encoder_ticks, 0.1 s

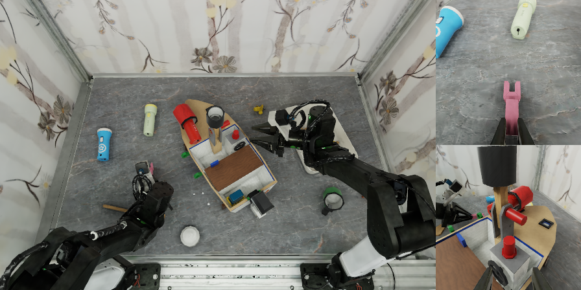R joints 12 99 55 24 -63 -21, 380 -76 174, 24 95 -18, 97 -24 0, 39. L joints -31 79 12 26 -38 -28, 288 256 38, 82 22 -52, 24 -97 -3, 14. Camera 2 36 858, 45 0 -89, 0 -100 0
2180,3173,2670,2326,1332,1812,39,1691,2951,2187,2346,1612,1725,14

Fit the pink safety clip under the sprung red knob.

2180,3173,2670,2326,1332,1812,40,1613,2755,2263,2068,1595,1700,0
